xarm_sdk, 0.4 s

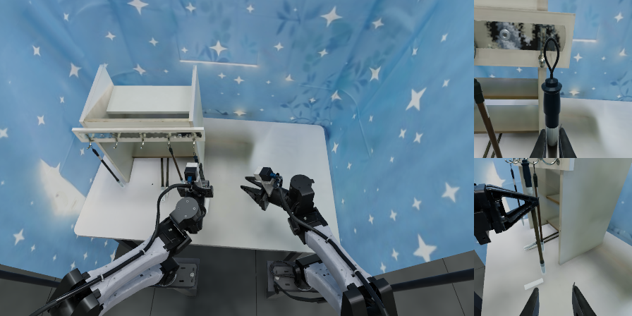R 249 -28 215, 46 87 -18, 88 -47 -1, 29. L 280 127 254, 100 1 1, 1 -100 4, 10. Camera -117 10 947, 53 0 -85, 3 -100 2
right.set_servo_cartesian([248.6, -28.0, 214.5, -176.3, -79.5, 58.6])
right.set_gripper_position(273)
left.set_servo_cartesian([279.7, 126.6, 253.9, 72.1, -87.8, 108.3])
left.set_gripper_position(95)

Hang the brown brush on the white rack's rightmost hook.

right.set_servo_cartesian([248.5, -27.9, 214.6, -176.7, -79.6, 58.8])
right.set_gripper_position(276)
left.set_servo_cartesian([286.6, 134.0, 245.5, 211.4, -89.6, -27.9])
left.set_gripper_position(0)
